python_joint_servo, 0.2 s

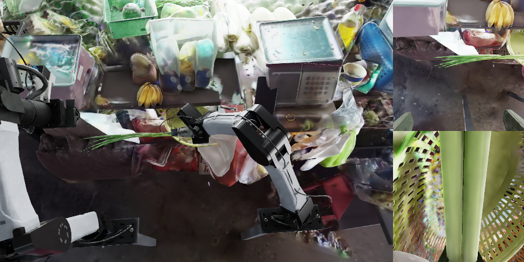R joints 42 130 81 -22 16 -51, 381 -28 -142, 41 0 -91, 91 1 41, 18. L joints 14 76 98 -85 5 12, 268 358 220, 48 2 -88, 1 -100 -1, 92. Camera -83 10 751, 47 -3 -88, -7 -100 -1
right.servo_j([0.737, 2.276, 1.418, -0.388, 0.278, -0.891])
right.gripper.move(0.018)
left.servo_j([0.237, 1.325, 1.715, -1.475, 0.094, 0.207])
left.gripper.move(0.092)

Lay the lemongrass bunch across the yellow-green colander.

right.servo_j([0.732, 2.272, 1.412, -0.394, 0.285, -0.895])
right.gripper.move(0.000)
